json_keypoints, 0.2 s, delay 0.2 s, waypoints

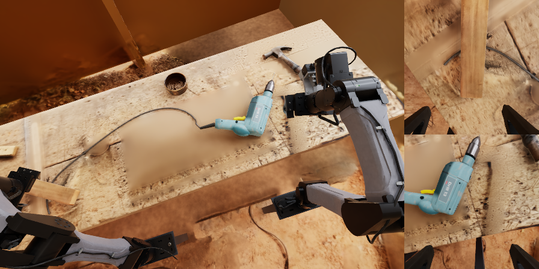R 266 -345 243, 40 -3 -92, -22 -97 -7, 89. L 304 614 176, 13 25 -96, 88 -47 -1, 88. Camera 14 -2 855, 40 -2 -92, -29 -95 -10
{"right": {"points": [218.2, -341.8, 352.7, 278.0, -291.9, 246.4, 253.8, -398.1, 239.0]}, "left": {"points": [289.1, 583.5, 290.7, 352.2, 588.3, 175.2, 256.6, 639.7, 176.2]}}

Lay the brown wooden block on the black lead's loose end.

{"done": true}
